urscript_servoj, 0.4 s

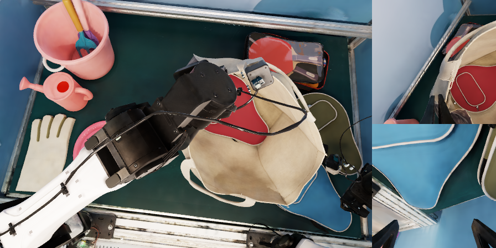R joints -36 95 69 -75 13 -85, 179 -481 98, -27 -10 -96, 75 -65 -15, 97. L joints -50 105 124 -51 -21 28, 367 -39 387, 79 -37 -49, -61 -55 -57, 6. Camera 150 7 803, 25 2 -97, 11 -99 1
servoj([-0.6220, 1.6525, 1.2091, -1.3050, 0.2330, -1.4777]) # right
rq_move(1) # right
servoj([-0.8699, 1.8354, 2.1676, -0.8817, -0.3712, 0.4849]) # left
rq_move(238) # left

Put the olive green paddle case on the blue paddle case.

servoj([-0.5415, 1.8735, 1.5544, -1.2978, 0.2050, -1.2657]) # right
servoj([-0.8722, 1.8337, 2.1654, -0.8825, -0.3635, 0.4829]) # left
rq_move(255) # left
